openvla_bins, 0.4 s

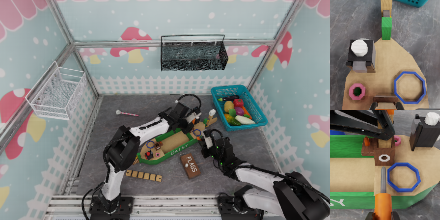R 200 173 870, -43 -31 85, 87 -39 30, 15. L 151 86 899, 61 17 77, 49 68 -54, 16. Camera 886, 0 -63 -78

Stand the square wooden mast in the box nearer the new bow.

128 128 128 128 128 128 0 128 117 115 128 128 128 0
